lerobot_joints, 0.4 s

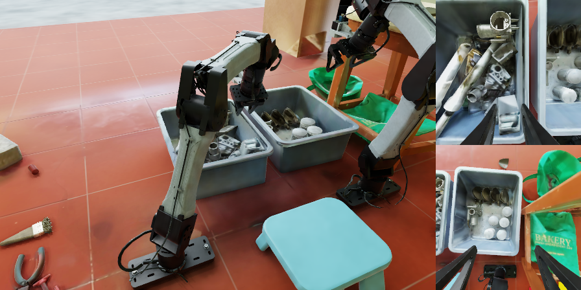R joints -12 77 98 -84 -6 -11, 272 -352 314, 47 1 -88, 1 -100 -1, 95. L joints -53 119 124 -81 -15 -46, 301 -22 204, 35 -3 -94, -10 -100 -1, 40. Camera -412 360 647, 75 -31 -58, -38 -92 0
{"right_j1.pos": -12.0, "right_j2.pos": 76.5, "right_j3.pos": 98.1, "right_j4.pos": -84.4, "right_j5.pos": -5.9, "right_j6.pos": -11.2, "right_grip.pos": 100, "left_j1.pos": -53.4, "left_j2.pos": 119.4, "left_j3.pos": 123.9, "left_j4.pos": -81.0, "left_j5.pos": -15.0, "left_j6.pos": -46.3, "left_grip.pos": 42}

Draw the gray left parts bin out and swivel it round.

{"right_j1.pos": -12.0, "right_j2.pos": 76.5, "right_j3.pos": 98.1, "right_j4.pos": -84.4, "right_j5.pos": -5.9, "right_j6.pos": -11.2, "right_grip.pos": 100, "left_j1.pos": -59.1, "left_j2.pos": 124.1, "left_j3.pos": 121.3, "left_j4.pos": -74.1, "left_j5.pos": -19.3, "left_j6.pos": -53.5, "left_grip.pos": 39}
